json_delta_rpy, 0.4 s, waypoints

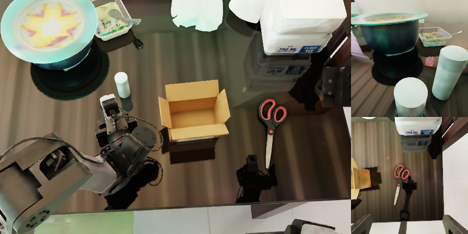R 273 -359 301, 45 -1 -89, -4 -100 0, 91. L 364 122 50, 92 33 -21, 33 -94 -4, 28. Camera -4 -4 858, 38 -5 -92, -6 -100 4

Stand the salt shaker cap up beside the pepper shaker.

{"right": {"grip": 1.00}, "left": {"position": {"x": 4.6, "y": -1.8, "z": 5.2}, "rotation": {"roll": -0.7, "pitch": -3.8, "yaw": 2.6}, "grip": 0.23}}
